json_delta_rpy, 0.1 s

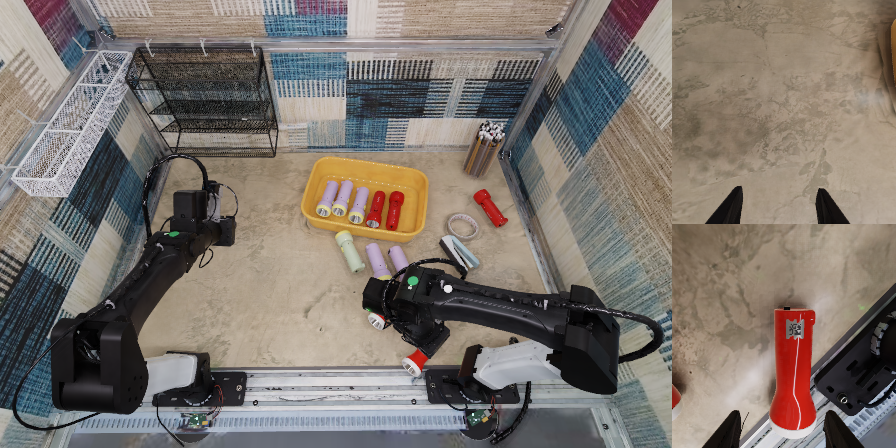R 85 -191 87, 1 -25 -97, -73 -67 16, 52. L 356 277 141, 70 -6 -71, -9 -100 0, 47. Camera -158 -4 892, 56 0 -83, -1 -100 -1

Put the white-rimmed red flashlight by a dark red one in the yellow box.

{"right": {"position": {"x": -0.3, "y": -1.1, "z": -4.9}}, "left": {"grip": 0.50}}
